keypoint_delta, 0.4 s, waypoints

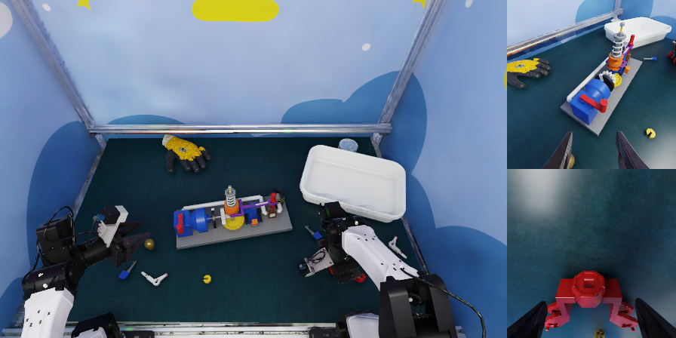R 248 839 327, 18 98 5, -30 0 95, 83. L -295 685 355, 65 38 66, 71 1 -71, 42. Camera 883, 0 77 64, 100 0 0

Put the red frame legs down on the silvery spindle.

R505524500499500496494500504 L500500500497500503503500497
